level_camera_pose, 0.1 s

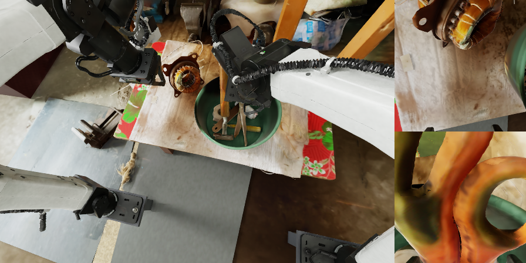R 94 459 293, 13 89 44, 97 -1 -25, 66. L -149 375 292, 24 96 17, 93 -18 -30, 44. Camera 877, -10 92 37, 99 10 0
R524615323513589544597499475066 L463594323524596517593482470044

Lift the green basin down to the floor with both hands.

R526605320509591541597501476067 L467596321524596517593482469044
